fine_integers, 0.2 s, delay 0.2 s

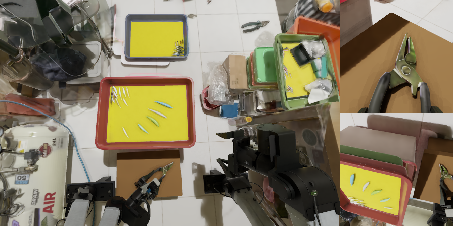R 178 -222 401, 23 42 -88, -97 -1 -26, 92. L 38 18 157, 55 -65 -52, -77 -64 0, 57. Camera 218 -35 912, 17 -4 -98, -5 -100 3
17756,-22183,40133,-19416,18085,1620,9190,3836,1787,15740,22029,-10239,12338,5669

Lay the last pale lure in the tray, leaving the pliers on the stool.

17728,-22193,40120,-19422,18095,1634,9210,3753,1751,15497,21950,-10261,12317,8966
